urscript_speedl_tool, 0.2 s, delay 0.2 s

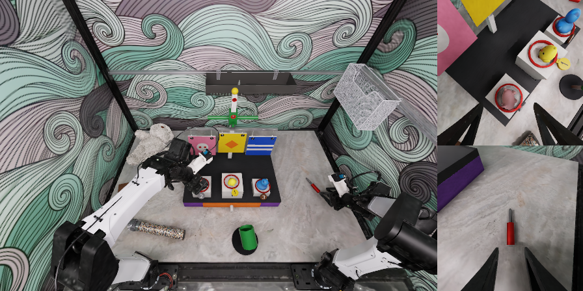R 480 749 364, -33 65 69, 90 0 43, 44. L -75 625 362, 41 85 34, 65 -1 -76, 80. Camera 792, 0 76 65, 100 0 0

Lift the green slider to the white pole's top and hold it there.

speedl(in_tool([-0.004, -0.002, 0.054, 0.01, 0.01, 0.01]), a=5) # right
rq_move(140) # right
speedl(in_tool([0.000, 0.000, 0.000, 0.00, 0.00, 0.00]), a=5) # left
rq_move(44) # left
